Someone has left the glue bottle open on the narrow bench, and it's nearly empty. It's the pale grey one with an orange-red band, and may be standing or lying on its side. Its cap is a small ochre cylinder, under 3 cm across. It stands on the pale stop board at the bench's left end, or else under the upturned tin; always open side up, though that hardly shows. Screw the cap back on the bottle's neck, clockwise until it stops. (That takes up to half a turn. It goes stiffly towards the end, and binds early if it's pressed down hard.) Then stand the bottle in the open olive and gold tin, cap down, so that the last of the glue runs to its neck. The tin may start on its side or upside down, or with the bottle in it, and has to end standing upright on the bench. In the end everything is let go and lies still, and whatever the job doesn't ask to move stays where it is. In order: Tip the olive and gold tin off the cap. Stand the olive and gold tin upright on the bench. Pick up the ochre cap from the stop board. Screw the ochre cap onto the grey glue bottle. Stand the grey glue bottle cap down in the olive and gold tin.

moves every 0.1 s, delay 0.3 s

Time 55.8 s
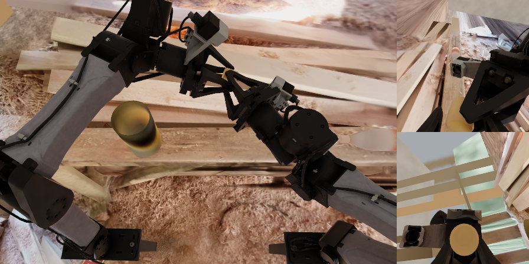C566 R513609329443491582468594488027 L516610328593533488493484402047

R497499497 L493496494498504497500
R497499497 L493496494498504497493
R497499497 L493495494498504497493
R497498497 L494495495498504497486
R498498497 L494495496498504497486
R498498497 L495495497498503497486
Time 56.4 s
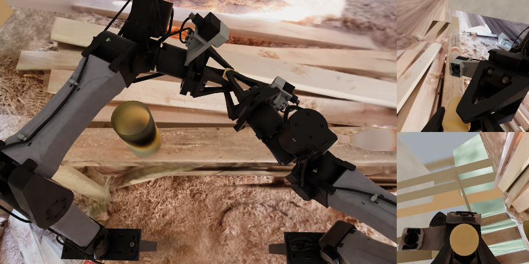C566 R513609329443491582469594488027 L516611327593534487492484402041

R501498499 L498495498500503497486
R501498500 L498496498500503497493
R501498500 L499496499500502497493
R502499500 L500496499501502498486
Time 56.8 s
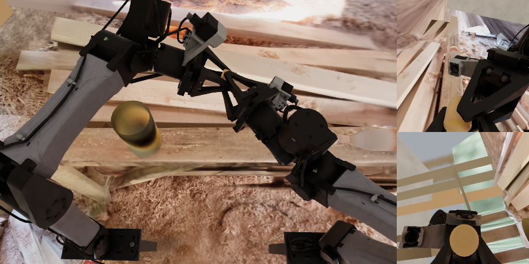C566 R512609328441491580469594488027 L515611327593534486492482402036

R502499501 L500497499501502498493
R502500501 L500497499501502498493
R503500501 L500497500501501498493
R503500501 L501498500
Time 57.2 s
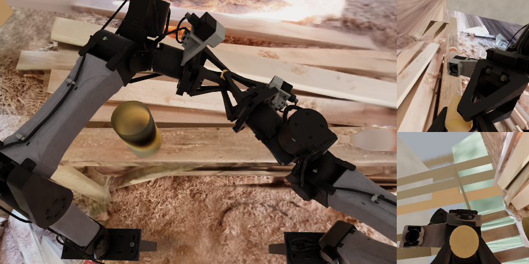C566 R511609328440491580470594488027 L514610326593533485491482402034

R503501501 L501498500
R503501501
R503501501
R503501501
